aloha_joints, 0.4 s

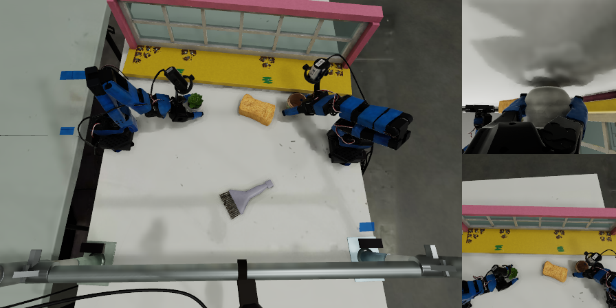R joints 51 -59 90 17 93, 124 -196 37, 49 45 -74, 68 -74 0, 62. L joints -22 2 74 -39 93, 89 110 24, 28 -76 -59, 94 35 0, 53. Camera -279 -3 668, 33 0 -94, 6 -100 2
[-0.377, 0.036, 1.288, -0.689, 1.615, 0.47, 0.886, -1.027, 1.578, 0.294, 1.622, 0.54]

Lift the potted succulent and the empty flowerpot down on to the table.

[-0.357, 0.144, 1.278, -0.776, 1.615, 0.11, 0.883, -0.952, 1.610, 0.225, 1.619, 0.18]
